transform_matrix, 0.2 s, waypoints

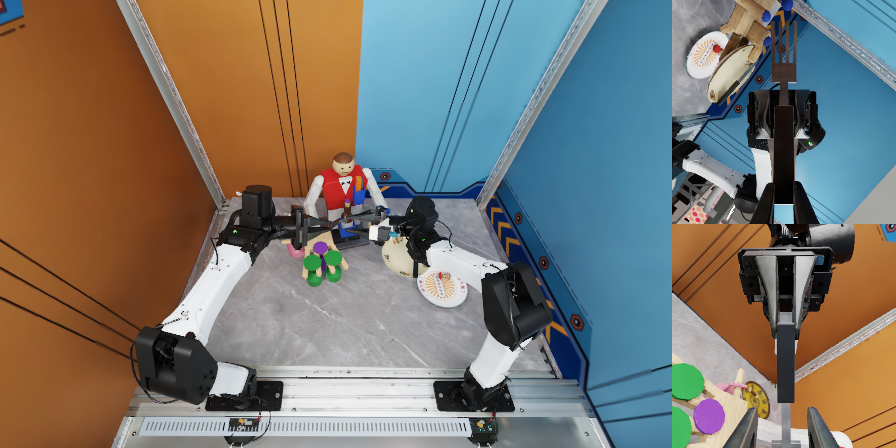R 358 22 312, 2 100 4, 61 -5 79, 33. L 328 82 342, 26 -93 -25, 60 -5 80, 13. Camera -123 55 885, 64 1 -77, 0 -100 -1
right matrix: -0.790 0.613 0.023 0.358 -0.008 -0.048 0.999 0.022 0.613 0.789 0.043 0.312; gripper: 0.033
left matrix: 0.755 0.601 0.262 0.328 0.361 -0.048 -0.931 0.082 -0.547 0.798 -0.253 0.342; gripper: 0.013

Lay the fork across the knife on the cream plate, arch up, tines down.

right matrix: -0.795 0.606 0.029 0.360 -0.005 -0.055 0.998 0.035 0.606 0.794 0.047 0.314; gripper: 0.034
left matrix: 0.755 0.601 0.263 0.328 0.362 -0.048 -0.931 0.082 -0.547 0.798 -0.254 0.342; gripper: 0.000
